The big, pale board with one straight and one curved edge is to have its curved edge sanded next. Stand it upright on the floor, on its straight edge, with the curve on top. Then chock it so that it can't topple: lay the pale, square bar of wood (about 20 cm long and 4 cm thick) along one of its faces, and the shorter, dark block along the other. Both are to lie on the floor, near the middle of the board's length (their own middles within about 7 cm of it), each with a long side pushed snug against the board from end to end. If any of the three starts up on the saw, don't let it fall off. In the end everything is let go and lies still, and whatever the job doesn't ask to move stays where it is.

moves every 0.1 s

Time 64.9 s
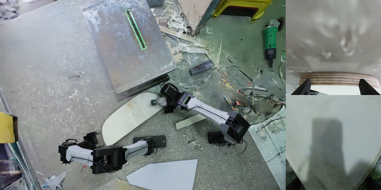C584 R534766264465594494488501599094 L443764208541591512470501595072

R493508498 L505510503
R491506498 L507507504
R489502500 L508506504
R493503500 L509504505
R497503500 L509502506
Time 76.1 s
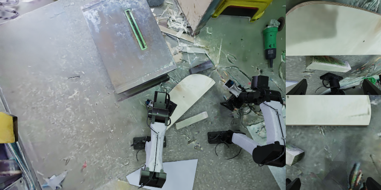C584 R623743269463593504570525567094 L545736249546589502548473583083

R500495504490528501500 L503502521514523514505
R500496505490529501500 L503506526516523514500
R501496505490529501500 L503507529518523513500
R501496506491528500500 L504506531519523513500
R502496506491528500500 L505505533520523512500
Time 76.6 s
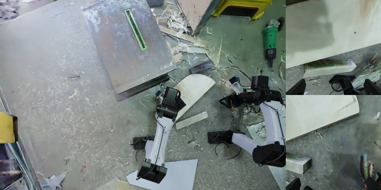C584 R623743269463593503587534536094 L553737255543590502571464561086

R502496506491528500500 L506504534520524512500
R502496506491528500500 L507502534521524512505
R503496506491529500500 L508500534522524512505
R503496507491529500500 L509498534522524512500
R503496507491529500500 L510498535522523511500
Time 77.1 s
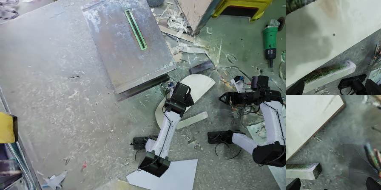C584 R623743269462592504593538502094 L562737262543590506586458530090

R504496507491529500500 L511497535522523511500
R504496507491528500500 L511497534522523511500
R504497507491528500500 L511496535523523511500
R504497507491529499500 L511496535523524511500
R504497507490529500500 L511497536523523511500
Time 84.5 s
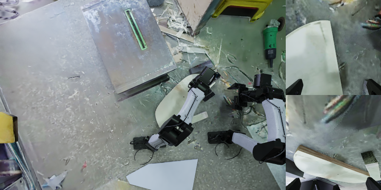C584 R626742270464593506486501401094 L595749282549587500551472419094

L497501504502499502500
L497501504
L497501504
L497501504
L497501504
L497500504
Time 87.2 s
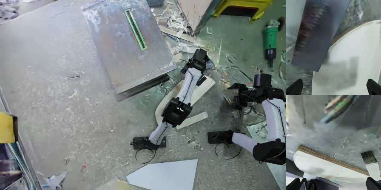C584 R626742270464593506486501401094 L582756301531595494566474429094

L498533493495500503500
L498531493494500503500
L498527493494500503500
L499523495495500503500
L499522495495500502500
L499522495495500502500
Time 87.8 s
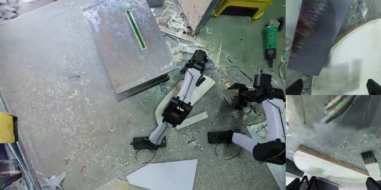C584 R626742270464593506486501401094 L582759301530595493566474430094

L499522495495500502500
L499522494495500503500
L499522494495500503500
L499520494495500502500
L499516494496500502500
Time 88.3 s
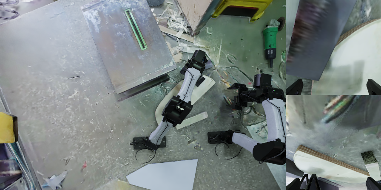C584 R626742270464593506486501401094 L582761301530595492566474430094

L499514494496500502500
L499514494496500502500
L499514494496500502500
L499514494496500502500
L499514494496500502500
L499514494496500502500
L499513494496500502500
L499510495
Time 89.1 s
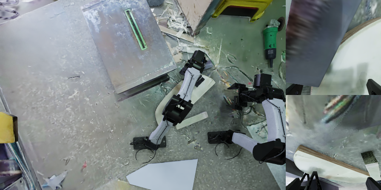C584 R626742270464593506486501401094 L581764300529595490566473430094

L500504497
L500501498
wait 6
L501500495
L502500491
L503500487
L504500484
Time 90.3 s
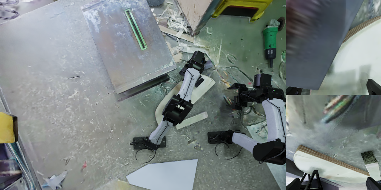C584 R626742270464593506486501401094 L581765299528595491567473431094

L509499483499502500500
L513499482499503500500
L516499482498503500500
L517499480498504499500
L521498477497504498500
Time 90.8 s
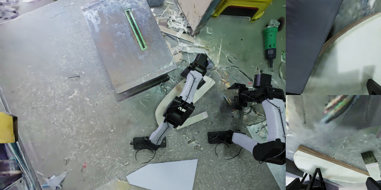C584 R626742270464593506486501401094 L583765297525597493566477429094

L526498473496506497500
L531497469495507496500
L533497466495507496500
L532496465494507495500
L531496464494507495500
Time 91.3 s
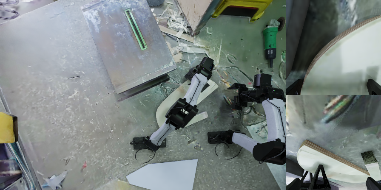C584 R626742270464593506486501401094 L589765294523597493563480425095

L531496461494507495500
L534497458493508495500
L534497457493508495500
L531497458493508495500
L500500500500500500500
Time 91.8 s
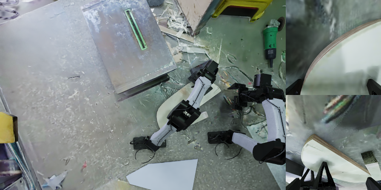C584 R626742270464593506486501401094 L593765290523597494560481422095

L500500500500500500500
hold
L502500498
L502499498498500499500
L503498497496501497500
L505497495495501496500
L507497493493501495500
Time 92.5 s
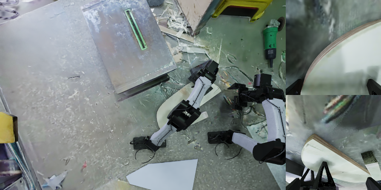C584 R626742270464593506486501401094 L593765290523597493560480423095

L509496491492502494500
L509495491492502493500
L509495491493502494500
L509496490494502495500
L510496490495503495500
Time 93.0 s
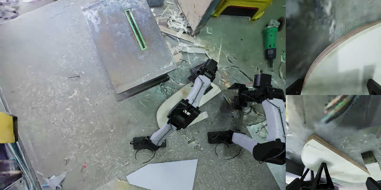C584 R626742270464593506486501401094 L594765290525596490560476424095

L510496490496503495500
L511496489496503495500
L512496488496503495500
L513496487496503495500
L514497486495503495500
L515497484495504495500
L516497483495504495500
L517497481495504495500
L518497480495504495500
L520496479495504495500
L521496477495505495500
L521497476495505496500
L518497478495504496500
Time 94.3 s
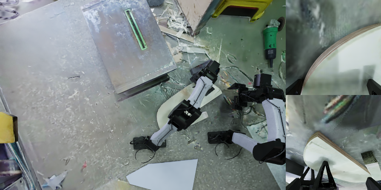C584 R626742270464593506486501401094 L596765288526596490558476422095

L516497479495503496500
L515497480495503496500
L516497478494503496500
L517497476494503496500
L518497475494503496500
L519497474494504496500
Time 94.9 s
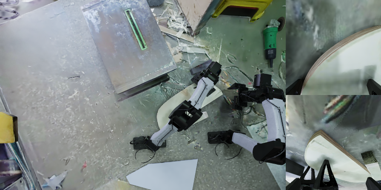C584 R626742270464593506486501401094 L598765287525596490558477422095

L518496474494503496500
L516496475494503496500
L514496476493503496500
L513496476493503496500
L511495479493503496500
L508495482493503496500
L506494485494503496500
L503493488494503496500
L503480488493503496500
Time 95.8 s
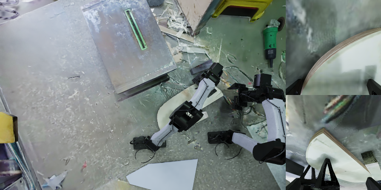C584 R626742270464593506486501401094 L599765286525596490557477421095

L503467489493503496500
L497460481496503498500
L491461474499503500500
L481469463502504503500
L476471455505505504500
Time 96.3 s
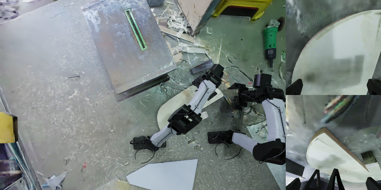C584 R626742270464593506486501401094 L595758278522596485556475421095

L478475461510504504500
L480478469514504503500
L481481475516503503500
L482483478516502503500
L482484478516502503500
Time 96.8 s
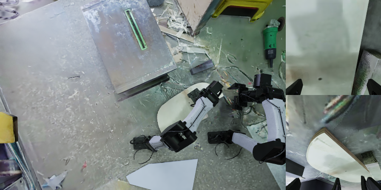C584 R626742270464593506486501401094 L585754261512599493552488415095

L481484477516502503500
L481485477515501503500
L480485476515501503500
L480485476515501503500
L479487476515501503500
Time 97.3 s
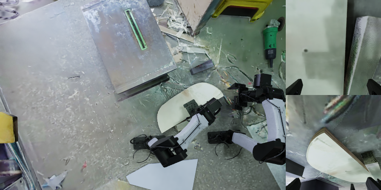C584 R626742270464593506486501401094 L576752247504600505547502412095

L478487476515500503500
L477488476515500504500
L478488477514499504500
L483490485511498503500
L483491489509497502500
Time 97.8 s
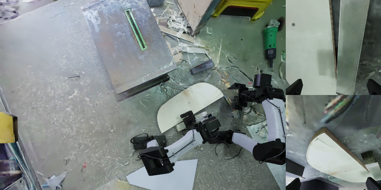C584 R626742270464593506486501401094 L569750235499598517542516411095

L484492491508498502500
L484492490508498502500
L487492490507499501500
L488492493507498501500
L489493495506498501500
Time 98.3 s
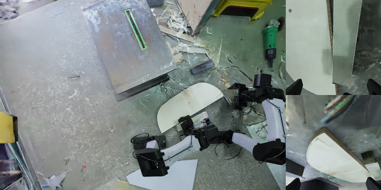C584 R626742270464593506486501401094 L565749230495597522541523412095

L490493496506498501500
L490493496506499500500
L490493496506499500500
L491493497505499500500
L493494500504498499500
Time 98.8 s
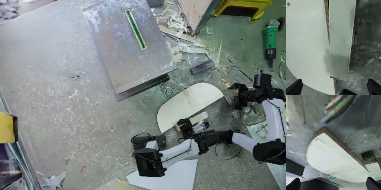C584 R626742270464593506486501401094 L563749227493596525540526412095

L494494502504498499500
L495494503504499499500
L496494503504499498500
L497494503503499498500
L497494503503499498500
L498494502503500498500
L497494502503499498500
L497494503503499498500
L497494503503500498500
L498494503503500498500
L498494503503500498500
L498494503503500498500
L496499502510499501500
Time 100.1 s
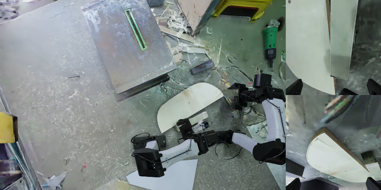C584 R626742270464593506486501401094 L562749227493596527541527413095

L495503502516499504500
L494508502521498506500
L494510506524495507500
L494511508524494507500
L496509509524494505500
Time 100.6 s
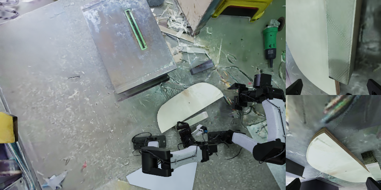C584 R626742270464593506486501401094 L560754225482587547535550421095

L498509511518495501500
L498509511513496498500
L498504513508497497500
L499501513506498497500
L499498514504499498500
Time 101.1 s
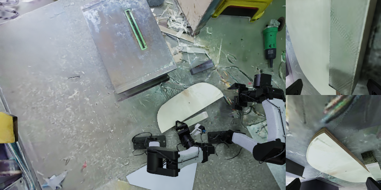C584 R626742270464593506486501401094 L559757228480581555537558428095

L497497514504500499500
L496496514503501499500
L496495514503501499500
L496495514503502499500
L497495514503502499500
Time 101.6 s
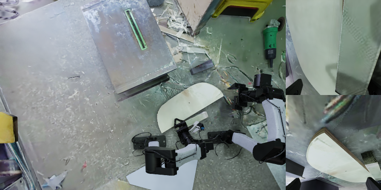C584 R626742270464593506486501401094 L558758231480582554538557427095

L495495514504502499500
L494495516505501500500
L494494517506501501500
L493494518507500502500
L493493518507500502500
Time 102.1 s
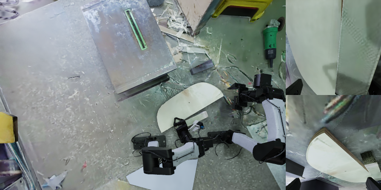C584 R626742270464593506486501401094 L557759232482584551538554425095

L492492518508500502500
L491492519508500502500
L491492519509500502500
L491492519509500502500
L491491519509500502500
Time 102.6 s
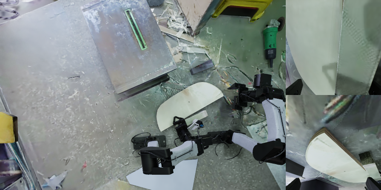C584 R626742270464593506486501401094 L557759233482584550539553425095

L490491520509500502500
L490491520509500502500
L490491520509500503500
L490491520509500503500
L490491520509500503500
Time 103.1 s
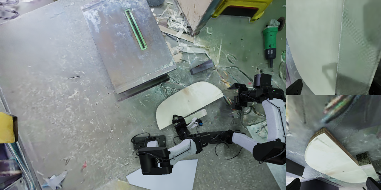C584 R626742270464593506486501401094 L556759236483585550539553425095

L489491520509500503500
L489491520509500503500
L489491519509500503500
L490491518509500503500
L491491517509500503500
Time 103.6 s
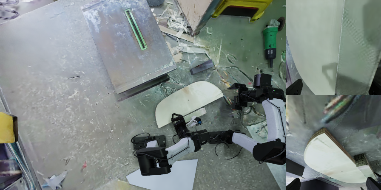C584 R626742270464593506486501401094 L555759238483585550539553424095

L491491516509500503500
L492491515509500503500
L495490509509500503500
L499489502509499503500
L502488496509499503500
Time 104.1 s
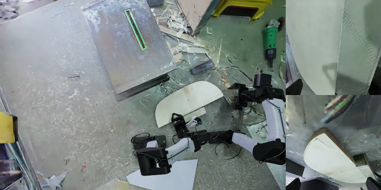C584 R626742270464593506486501401094 L555758237482583552537555425095

L504488492508499502500
L505475492506498500500
L504462494505497499500
L502455501502497497500
L498455506500498495500
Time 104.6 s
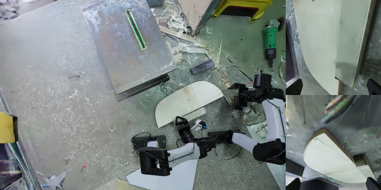C584 R626742270464593506486501401094 L558749234483582555538557427095

L494465514495500491500
L493475521490502488500
R499500503 L496483525486505486500
R498500506500499500500 L504487525485509482500
R498500509500498500500 L512488525485512480500
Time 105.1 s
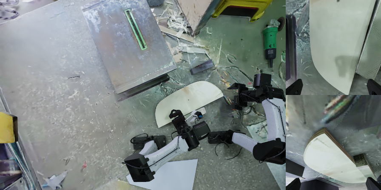C584 R626742270464593505486500401094 L552742244493590542551540424095

R498499511 L518487526485513477500
R498498512501497500500 L521484527486514475500
R498498512501496500500 L523482528487514473500
R497499512501496500500 L523482528487515473500
R497499511501496500500 L522482528488514473500
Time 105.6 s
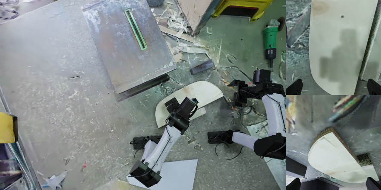C584 R626742274464593504488499401094 L552739255517596522555509417095

R497499510501496500500 L522482526490514473500
R497499510501496500500 L520482522492513475500
R497499508501496500500 L518482517493511478500
R497499505501497500500 L516484509496510484500
R498499503 L513485507497508486500
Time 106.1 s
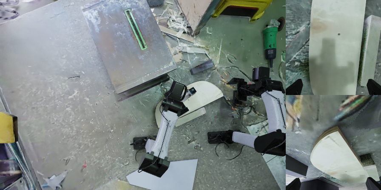C584 R626742277464593503490500401094 L555737263539592507549486414095

R498499502 L511487506498507488500
R498499502 L508487509497505488500
R498499502 L508488510497505489500
R498499502 L508487510498504489500
R498499502 L507487509498504489500
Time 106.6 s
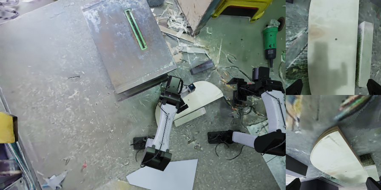C584 R625742277464593503491500400094 L556736266547588501545477414095

R499499502 L507488507499504490500
R500499502 L506489505500503492500
L507490502501503493500
L506490502501503494500
L505490503502502495500
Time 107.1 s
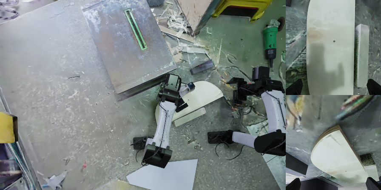C584 R625742277464593504492501400094 L556735267550586498543473414095

L505491503502502495500
L505491503502502496500
L505491503502502496500
L505491504502502496500
L505492504502502496500
L505492504502502496500
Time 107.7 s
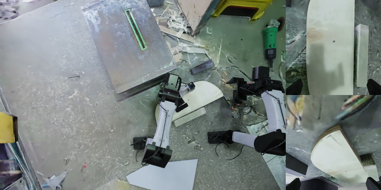C584 R625742277464593504492501400094 L556735267551586498543473414095

L505492503502501496500
L505492503502502495500
L505492503502501496500
L505492503502501496500
R498515500 L504492503502501496500
R497530501 L505492503502501496500
R496535500 L505492503502501496500
R496541500 L505492503502501496500
R496541503 L504492503502501496500
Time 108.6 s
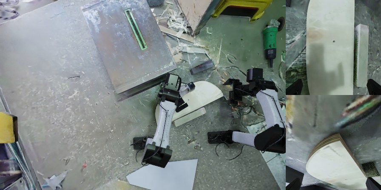C584 R624752277463593502493499400094 L557735267551586497543472414095

R497534503 L504492503502501496500
R497529504 L504492503502501496500
R497524505502503500500 L504492504502501496500
R496524503 L504492504502501496500
R496524500 L503493504502501496500
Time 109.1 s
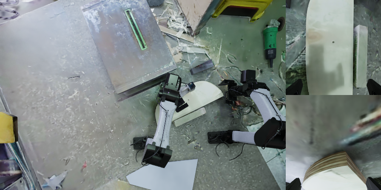C584 R623762278464593503493500400094 L557734267551586497542472414095

R497517499 L503493503502501497500
R496513499 L503494503502501497500
R494510499 L503494503502501497500
R491509497 L503494503502501497500
R490508496 L503494503502501497500
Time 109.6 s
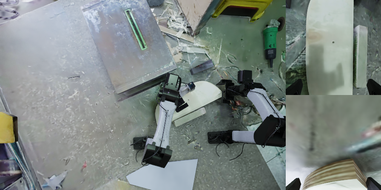C584 R621766279464593504493502400094 L557734267552586497542472414095

R493507495 L503494503502501497500
R493506496 L503494503502501497500
R491506497 L502495503502501498500
R491508497 L501497502
R492509497 L500498501
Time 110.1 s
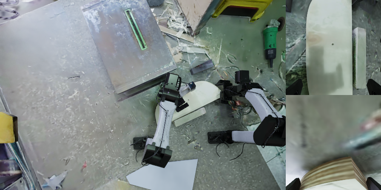C584 R619766278465594503493501400095 L558733268553585498541472413095

R494508498
R494507498
R494507498500501502477
R494506498500501502477
R494506498500501502478
